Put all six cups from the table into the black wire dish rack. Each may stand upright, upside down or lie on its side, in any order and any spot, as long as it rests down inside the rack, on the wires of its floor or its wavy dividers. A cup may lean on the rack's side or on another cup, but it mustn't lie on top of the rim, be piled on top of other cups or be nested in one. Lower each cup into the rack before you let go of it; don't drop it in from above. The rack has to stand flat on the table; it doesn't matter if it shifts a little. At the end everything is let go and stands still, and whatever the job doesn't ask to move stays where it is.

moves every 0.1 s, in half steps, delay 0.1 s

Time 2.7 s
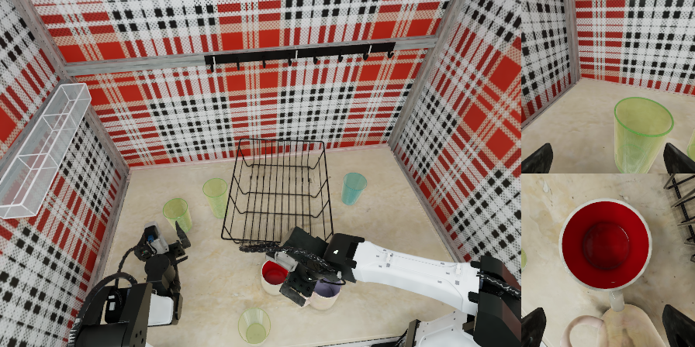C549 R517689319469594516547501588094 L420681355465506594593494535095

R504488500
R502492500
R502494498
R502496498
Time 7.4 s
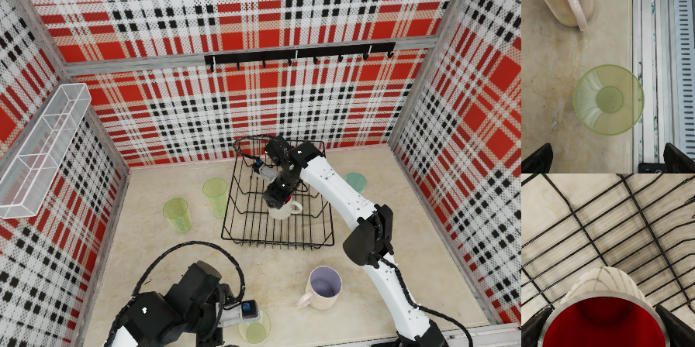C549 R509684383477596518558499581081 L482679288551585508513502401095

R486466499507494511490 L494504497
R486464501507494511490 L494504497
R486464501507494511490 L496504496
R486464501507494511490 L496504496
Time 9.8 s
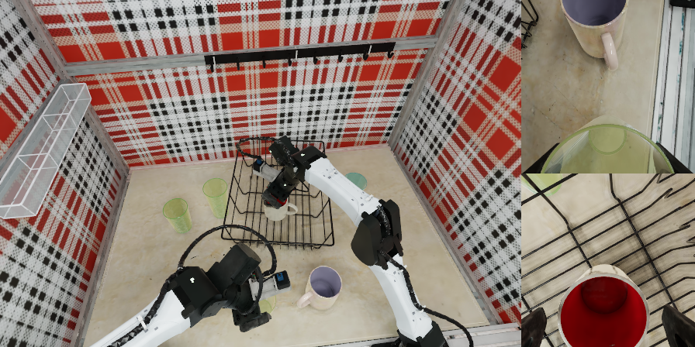C549 R508683387466591523556500583094 L499676304550586515527501404077

R651422475501576506500 L498416641498460500490
R672476489500586504500 L500422647500456500490
R674510509502590502500 L501428651500452498490
R677538523504588502500 L501444655500444498490
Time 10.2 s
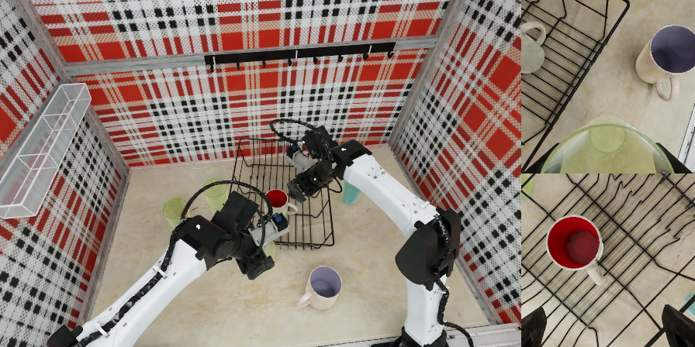C549 R531668381473590535580501560094 L499663329545586525548500413077

R676546529506586501500 L496458660500436498490
R673540535510584501500 L492502642498428500490
R669532539514580501500 L488534623498424500490
R636536548514566499500 L488574583498430500490
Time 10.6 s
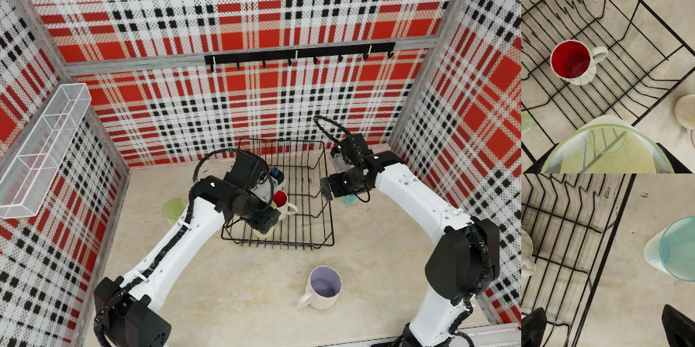C549 R559674383489590543598501522094 L500661354535586537573500432077

R607544553512552499500 L490588563502434498490
R560536540510532499500 L494558542508454497490
R530536525504518498500 L501524530508472497490
R513540509498510496500 L507492527513486495490
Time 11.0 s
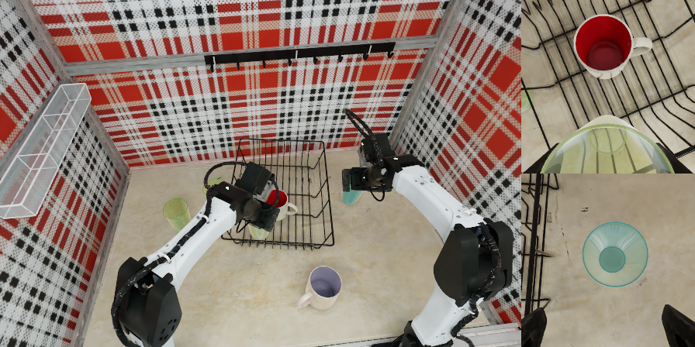C549 R575674389499586551600502498094 L497675360522589541589499455077

R512540505494508495500 L510484521513492495490
R512542501494508495500 L509486515508496499490
R512544501492506495500 L509488511508496499490
R512544501492506495500 L507490509506498501490
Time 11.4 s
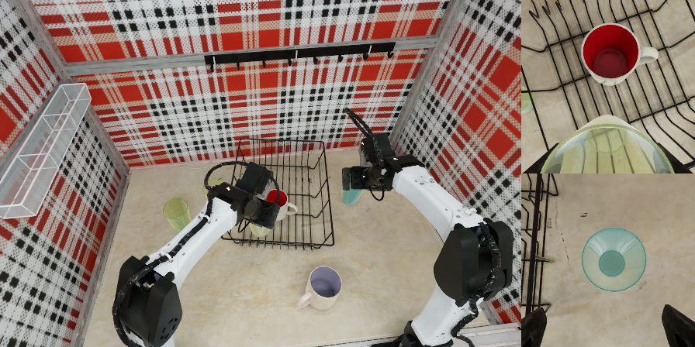C549 R575674390500585553600502497094 L497675362521587544591499458077

R512544499492506495500 L507490509506498501490
R512544499492506495500 L509490507506498501490
R512544499492506495500 L509490507506498499490
R512544499492506495500 L509490507506500499490
R512544499492506495500 L509490507
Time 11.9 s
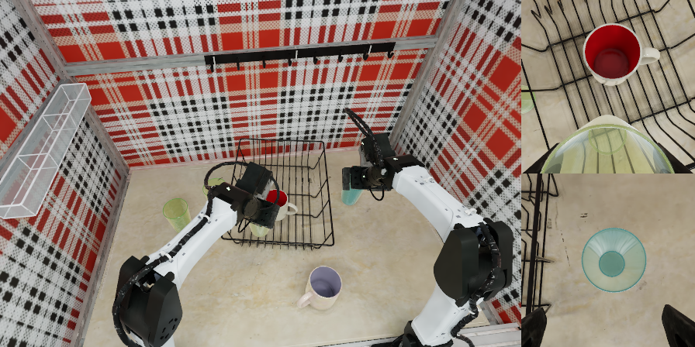C549 R575674390500585553600502497094 L497674363521587544591499459077

R508540499492506495500 L509490507
R506526501494504497500 L509490507
R504510500 L509490507
L510490505
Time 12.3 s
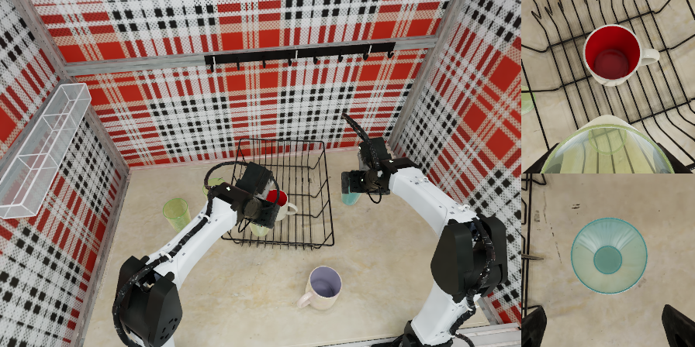C549 R576679390503587550600500495094 L497674363521587545591499459077

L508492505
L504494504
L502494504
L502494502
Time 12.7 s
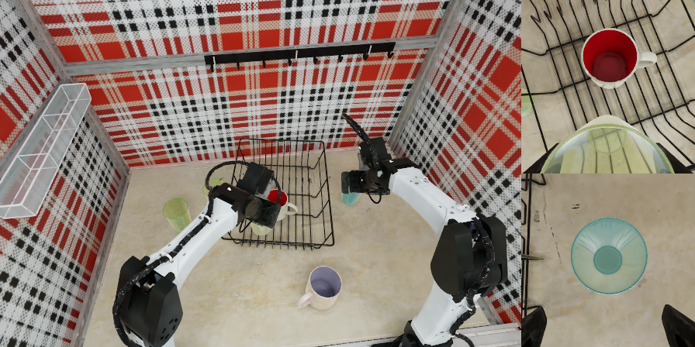C549 R576680390503587550600500494094 L498674363522586546591499459077

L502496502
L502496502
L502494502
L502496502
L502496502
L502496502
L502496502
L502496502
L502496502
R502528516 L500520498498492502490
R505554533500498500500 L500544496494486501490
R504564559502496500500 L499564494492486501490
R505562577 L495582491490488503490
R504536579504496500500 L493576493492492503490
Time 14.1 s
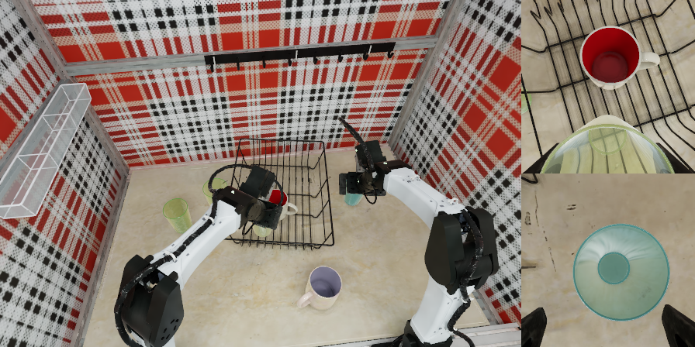C549 R577686395505587550600499493094 L498678363519587546593499463077

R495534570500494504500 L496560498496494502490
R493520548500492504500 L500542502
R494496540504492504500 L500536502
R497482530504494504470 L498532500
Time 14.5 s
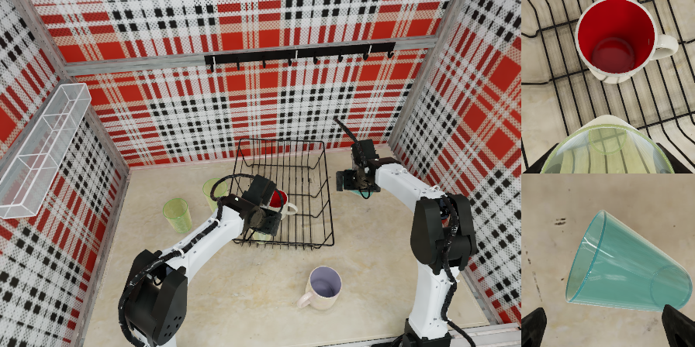C549 R578695404504588548600499493094 L498686363518588545594499465077

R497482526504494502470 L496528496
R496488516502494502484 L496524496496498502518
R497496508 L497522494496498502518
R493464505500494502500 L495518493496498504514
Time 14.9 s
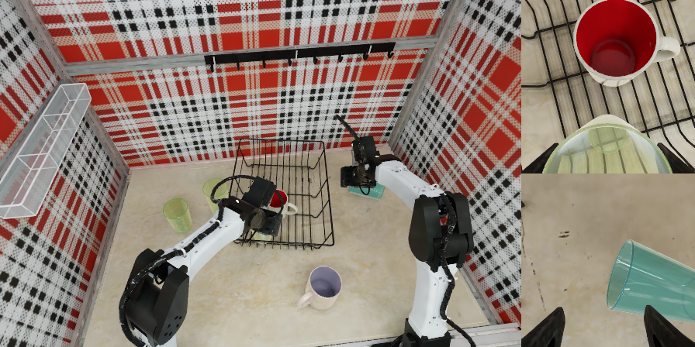C549 R578693407503587550600500494065 L498687363518587546594498466087

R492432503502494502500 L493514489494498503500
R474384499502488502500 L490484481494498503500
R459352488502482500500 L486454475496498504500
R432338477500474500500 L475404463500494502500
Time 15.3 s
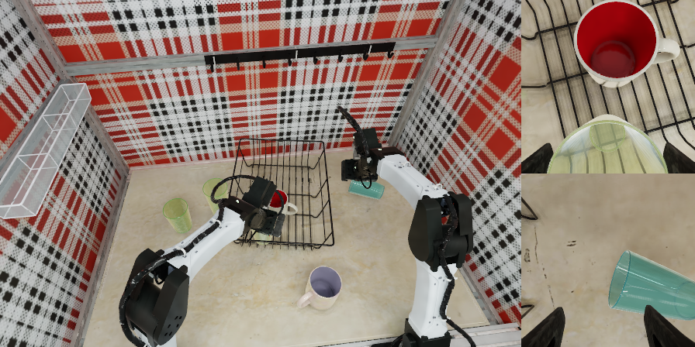C549 R577683409503585552600500494065 L498687363518587546594498466094

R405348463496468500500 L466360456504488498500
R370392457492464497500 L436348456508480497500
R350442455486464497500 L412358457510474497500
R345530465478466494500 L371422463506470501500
